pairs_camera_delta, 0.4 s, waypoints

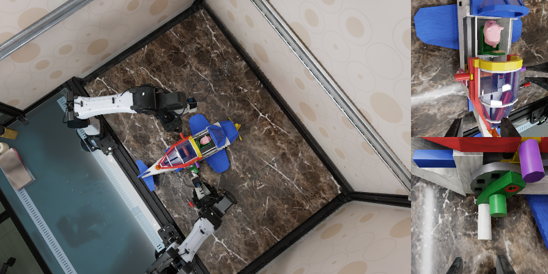R -28 207 1261, -36 -50 79, 87 -48 9, 31. L -109 -40 1126, 30 41 86, 43 75 -50, 34. Camera 1346, 0 -15 -99

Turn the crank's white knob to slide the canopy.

R: position x=+1 y=-9 z=+10 rotation rx=+0.2 ry=+1.2 rz=+0.8 grip=-1 | L: position x=+7 y=-1 z=-3 rotation rx=-1.2 ry=+2.8 rz=+0.3 grip=+1
